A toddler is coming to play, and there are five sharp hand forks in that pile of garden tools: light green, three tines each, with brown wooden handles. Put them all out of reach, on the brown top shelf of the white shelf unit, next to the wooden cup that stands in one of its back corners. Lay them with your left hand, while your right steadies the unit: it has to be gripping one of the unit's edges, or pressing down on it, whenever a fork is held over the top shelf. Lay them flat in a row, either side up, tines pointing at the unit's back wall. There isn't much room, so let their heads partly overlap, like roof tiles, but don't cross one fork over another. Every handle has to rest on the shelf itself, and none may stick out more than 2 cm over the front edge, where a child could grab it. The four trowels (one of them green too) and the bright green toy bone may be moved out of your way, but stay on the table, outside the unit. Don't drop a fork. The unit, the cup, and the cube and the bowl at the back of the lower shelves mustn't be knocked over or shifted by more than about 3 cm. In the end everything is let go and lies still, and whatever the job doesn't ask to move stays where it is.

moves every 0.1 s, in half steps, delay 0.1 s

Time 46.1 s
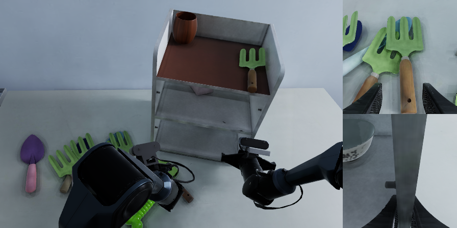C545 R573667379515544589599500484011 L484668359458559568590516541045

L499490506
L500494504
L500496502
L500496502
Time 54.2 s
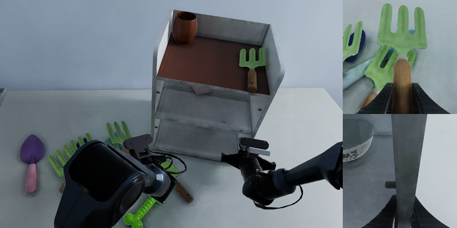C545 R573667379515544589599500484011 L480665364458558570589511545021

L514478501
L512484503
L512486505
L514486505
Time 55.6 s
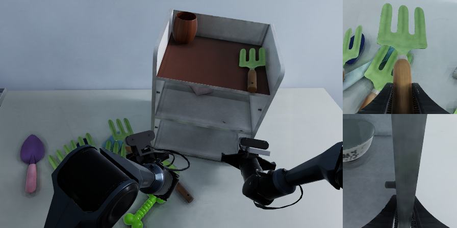C545 R573667379515544589599500484011 L481661363459558571589509544021

L497454460509530487490
L496438448513542483490
L501422440522550482490
L503414438528552482490
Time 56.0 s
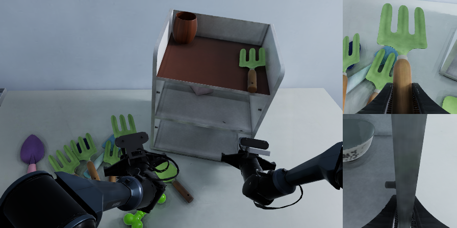C545 R573667379515544589599500484011 L481651357477555580596498529021

L513408439535552485490
L523404442539552487490
L539394445539550485490
L553388448539550485490
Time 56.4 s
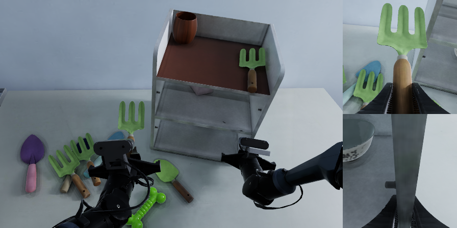C545 R573667379515544589599500484011 L483633347507536593599483499021

L570382456530548482490
L583382463520548482490
L597376474508548483490
L602376481499546484490
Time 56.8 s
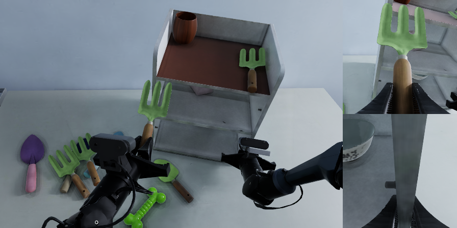C545 R573667379515544589599500484011 L495612341536517592591474469020

L607382487489544489490
L613392498479540492490
L617414520468528501490
L621430538463520509490
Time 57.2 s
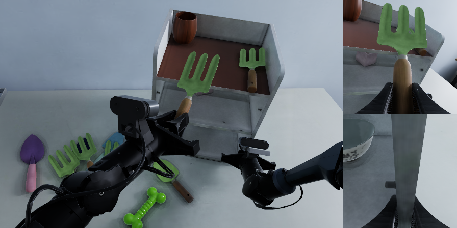C545 R573667379515544589599500484011 L513589339560514578577465447020

L612464572462506519490
L606492593462496525490
L591522606466486527490
L577540609471478532490
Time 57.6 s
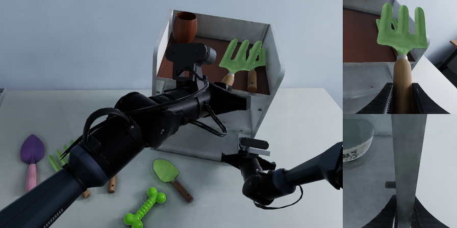C545 R573667379515544589599500484011 L533581351562535570578461451020

L563540606481472531490
L554538601487470529490
L540534596496470526490
L530530591500470524490
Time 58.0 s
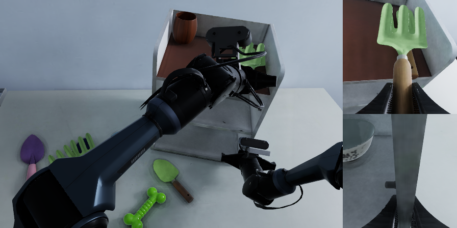C545 R573667379515544589599500484011 L545586368545552573589470466020

L519526584503476516490
L511524579503484510490
L505530565501490506490
L499538554500494504490
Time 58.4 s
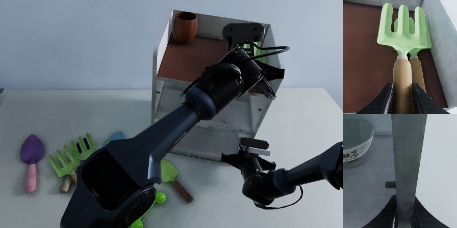C545 R573667379515544589599500484011 L551590380533554577594478475020

L494540542
L497536534
L498532524
L496530518
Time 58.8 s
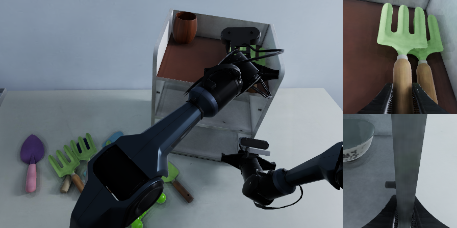C545 R573667379515544589599500484011 L551595385532555577595479476020

L495524516
L493514513
L493508513502498502514
L493508513502498502508
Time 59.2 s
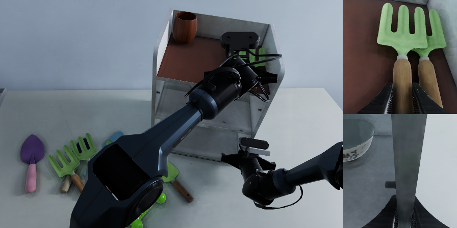C545 R573667379515544589599500484011 L551598385532555577595479476021

L491508513502498502505
L491508511
L493510509
L496510506
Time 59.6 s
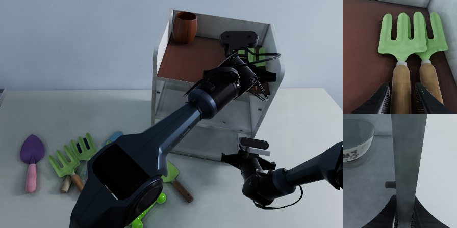C545 R573667379515544589599500484011 L551597386532554578595479476028

L498508504
L500508502
L500504500
hold
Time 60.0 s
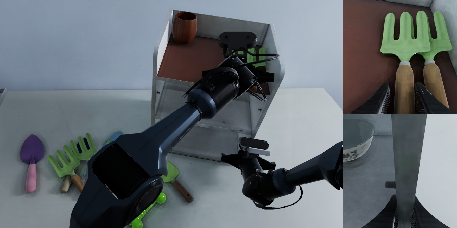C545 R573667379515544589599500484011 L550598387531555578595480476028

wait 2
L499490490
L498480482
L493468461
L489454443500502498500
L487452413499512488505
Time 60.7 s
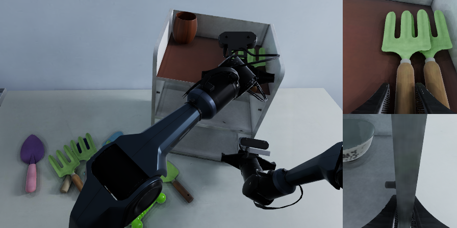C545 R573667379515544589599500484011 L550597385531555578595480477028

L485458392496522478505
L471478375495528469513
L461488366495530465511
L429514388501522470508
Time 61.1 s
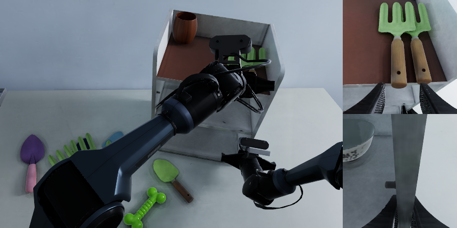C545 R573667379515544589599500484011 L545593368544553572590470468040

L401534413504512474500
L380554444510498481500
L373562461515490485500
L372564473521480490500
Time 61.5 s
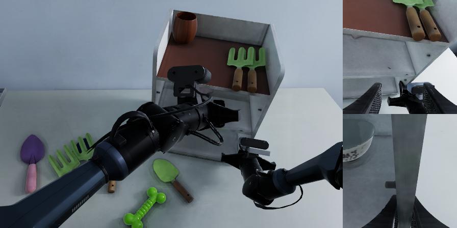C545 R573667379515544589599500484011 L527601354553547571584460463046

L369564479525474492500
L367564483526468496500
L365564484528464502500
L365564484523458508500
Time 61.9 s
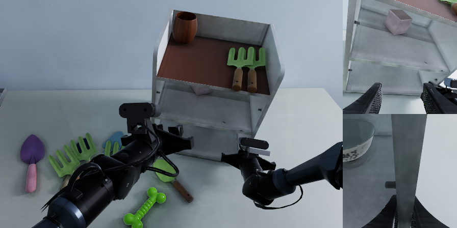C545 R573667379515544589599500484011 L504615350542537583588462472046

L363564482521454512500
L365568482515448515500
L363574482507442517500
L363586482494438518500
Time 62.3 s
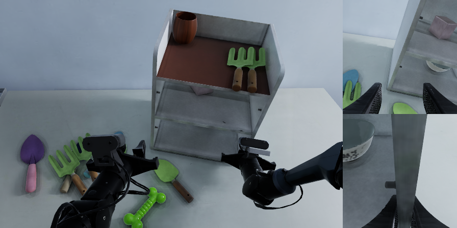C545 R573667379515544589599500484011 L482628346518531593595471491046

L367596483483438517500
L387600484473442514500
L401606485467444511500
L417604485465444511500
